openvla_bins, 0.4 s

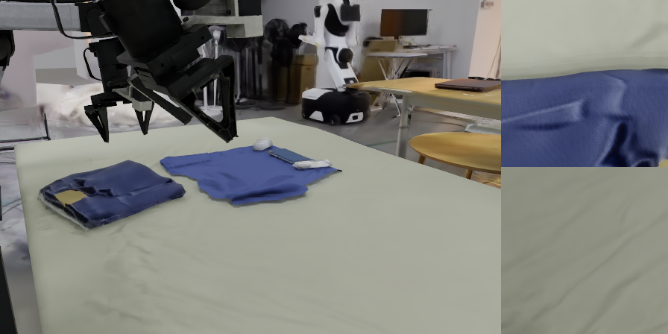R -50 -50 438, 43 75 51, 52 26 -81, 92. L -276 -77 937, 14 98 15, -68 21 -70, 92. Camera 402, 0 -95 -30

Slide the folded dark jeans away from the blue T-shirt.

128 128 128 128 128 128 255 140 158 122 139 124 139 255
